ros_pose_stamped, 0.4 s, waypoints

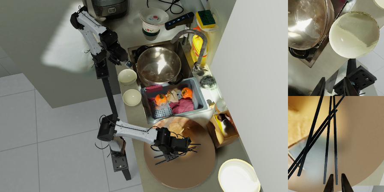R 272 -425 153, 21 -7 -98, 13 -99 10, 15. L 136 187 166, 26 8 -96, -79 -56 -26, 32. Camera 80 -708 1440, 9 44 -89, 97 -23 -1
right_pose: {position: {x: 0.2723, y: -0.4250, z: 0.1532}, orientation: {x: 0.991, y: 0.069, z: 0.102, w: 0.043}}
right_gripper: {position: 0.0148}
left_pose: {position: {x: 0.1363, y: 0.1870, z: 0.1660}, orientation: {x: -0.878, y: 0.459, z: -0.095, w: 0.096}}
left_gripper: {position: 0.0322}

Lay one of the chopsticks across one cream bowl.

right_pose: {position: {x: 0.2704, y: -0.4301, z: 0.1451}, orientation: {x: 0.991, y: 0.081, z: 0.095, w: 0.049}}
right_gripper: {position: 0.0145}
left_pose: {position: {x: 0.1750, y: 0.3133, z: 0.1904}, orientation: {x: -0.928, y: 0.363, z: -0.082, w: -0.001}}
left_gripper: {position: 0.0337}
